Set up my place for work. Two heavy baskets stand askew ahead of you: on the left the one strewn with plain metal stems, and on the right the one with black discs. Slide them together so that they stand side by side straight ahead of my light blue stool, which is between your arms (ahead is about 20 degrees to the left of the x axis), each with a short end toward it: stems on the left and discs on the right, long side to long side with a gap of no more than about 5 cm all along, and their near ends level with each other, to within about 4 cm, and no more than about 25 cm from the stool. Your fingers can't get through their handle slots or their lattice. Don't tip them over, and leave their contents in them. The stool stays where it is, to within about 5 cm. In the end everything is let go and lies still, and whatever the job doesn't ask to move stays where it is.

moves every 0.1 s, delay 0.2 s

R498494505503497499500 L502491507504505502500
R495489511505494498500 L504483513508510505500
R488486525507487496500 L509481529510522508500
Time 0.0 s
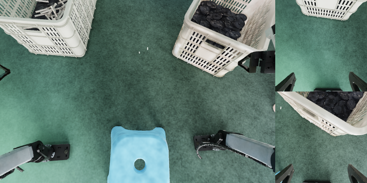C572 R605608312494588546600503507093 L384610299496589545600500510093

R481484537507481494500 L514481544511532510500
R473487547508474492500 L522487558510543512500
R468490552507471491500 L527492565510550514500
R462493552508469491500 L533494566512554516500
R458493552509468491500 L536494564515555517500
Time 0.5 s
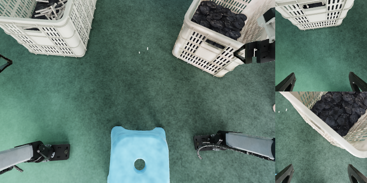C572 R599605324490586550597497525093 L387606311502586552598510480093

R454496549509467491500 L540495561518556517500
R452497547510467492500 L542496560519556517500
R448501545510467492500 L545500558521556517500
R445504542510467492500 L547503557522556517500
R444506537510468492500 L547506549522552515500
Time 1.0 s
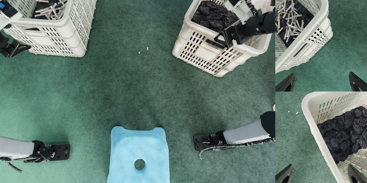C572 R583606344480584551579483559093 L399608336521581555562532429093

R446508532509470493500 L546506544522549514500
R458510522506476495500 L537507532517539510500
R468510516504482496500 L530506523513531507500
R481506508502488498500 L519502512509520503500
R488500503502493500500 L513499505506512500500
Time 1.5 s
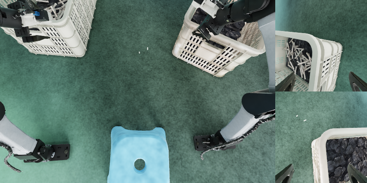C572 R564611357471582549552471580093 L413614354538576553508554417093

R492497501502495501500 L510496502504507499500
R493496499501496501500 L509497501502505498500
R494497499501497502500 L508498500501504498500
R494497499501497502500 L508498499501504497500
R494498499 L507498500501503498500
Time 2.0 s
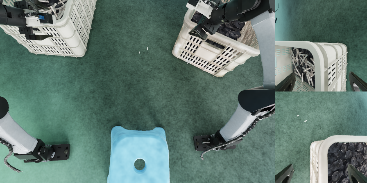C572 R562613359470582548547469583093 L415615356541574553497559419093

R496499499 L505498500
R497499499 L503500500
hold
hold
hold
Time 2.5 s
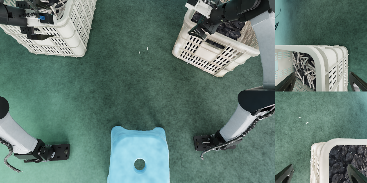C572 R560612359467581548545469584093 L417614356544573552496560420093

hold
R502520500492501503495 L499523502492499502494
R503541500484501506495 L499545505485498503495
R494552498479501508500 L505555502481499502500
R486557496476502508500 L510555496480500501500
R482541492481502507500 L513532486485500500500
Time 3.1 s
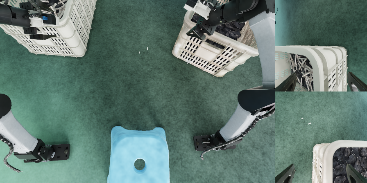C572 R559616358464583543545475586089 L418620358544576548495555417088

R481522488487501505500 L514511480489500499500
R481507484491499505500 L515502476491502497500
R479501483493497506500 L517496473491504496500
R477498478492494507500 L524491465490507493500
R467495471491490510500 L535488455488510491500
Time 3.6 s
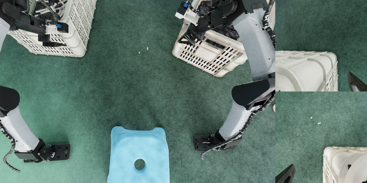C572 R554627358459586531546490589089 L423632356546582535493543410088

R459492464490487512500 L544485445485514488500
R451488457490484514500 L552482435482517485500
R448486454489482515500 L556480430481518484500
R444485451489481516500 L559478426480519483500
R441483447489479517500 L563477421479520482500
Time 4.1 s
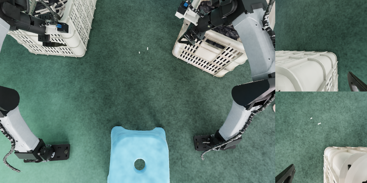C572 R553627358459586531546491588089 L423632356546581536493543410089

R437482444488478518500 L566475417477521481500
R434480440488476519500 L570473412476523480500
R430478436487475521500 L573472408475524479500
R428478431486474521500 L576470403474525478500
R426478427484473521500 L578468398473525477500
R425478421483472521500 L580467392471525477500
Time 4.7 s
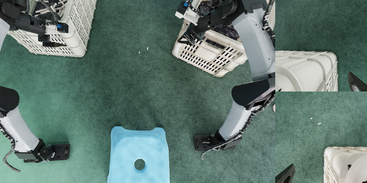C572 R553627358459586531547491588089 L423632356546581535493543410089

R424478416481471521500 L581466389470525477500
R423479410479470522500 L581466387470525478500
R423479406478469522500 L581466385470525478500
R425479403476469521500 L581465383470525478500
R428480401475470521500 L581464382470525478500
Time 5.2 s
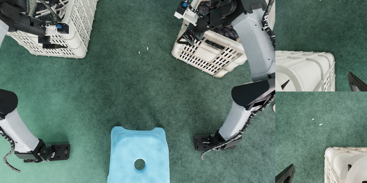C572 R551626356457585529546493589090 L425630352547582533495540408090

R433480401474471520500 L579464383471525479500
R500500500500500500500 L500500500500500500500
R500500500500500500500 L500500500500500500500
R498500503 L503500499
R497500501 L503500497
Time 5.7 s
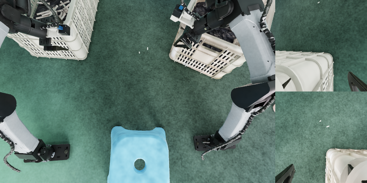C572 R547626352454585524541496591089 L427630349547583531495538408089

R497500501 L503500497
R497500501 L503500497
R497500501 L503500497
R497500501 L503500497
R495503500498501500500 L505498493496501500500
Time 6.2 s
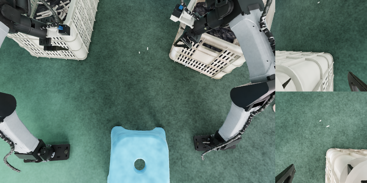C572 R547626352454586524541496591089 L427630349547583531495538408089

R493506499498503498500 L507496489494502500500
R487504494497501500500 L513494483494504498500
R482502490497498502500 L520493477494506496500
R472499482496494505500 L530489468493510493500
R462495474494490508500 L540484459491513489500
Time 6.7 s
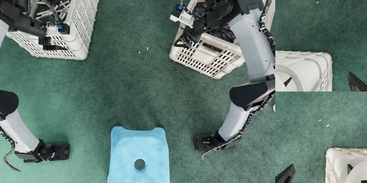C572 R547626352456586524542496591089 L427629349546584529495535407089

R454492467493486511500 L549479449489516487500
R446489459492483514500 L557475439487520484500
R444487456492482515500 L559473436487521483500
R441486454491480516500 L562471433486522482500
R438485451491479517500 L565469429485523481500
